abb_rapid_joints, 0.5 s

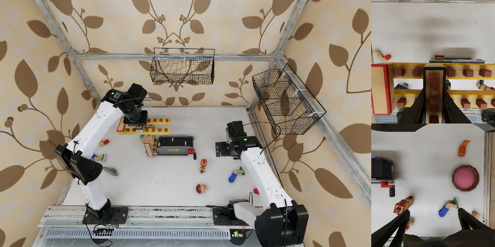R joints 7 67 59 -58 3 6, 267 -283 179, 40 0 -91, 0 -100 1, 93. L joints -26 107 121 -86 -8 -25, 368 153 270, 33 0 -95, 0 -100 0, 31. Camera -112 -76 867, 63 1 -78, 1 -100 0
T_ROB_R: MoveAbsJ [7.1,66.9,59.4,-58.2,3.2,5.7], vmax, fine, tool0;
T_ROB_R: g_MoveTo 93.1;
T_ROB_L: MoveAbsJ [-26.3,107.4,120.6,-85.7,-8.0,-24.6], vmax, fine, tool0;
T_ROB_L: g_MoveTo 31.2;

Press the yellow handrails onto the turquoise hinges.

T_ROB_R: g_MoveTo 94.0;
T_ROB_L: MoveAbsJ [-26.6,105.8,115.2,-81.4,-8.3,-25.1], vmax, fine, tool0;
T_ROB_L: g_MoveTo 6.8;
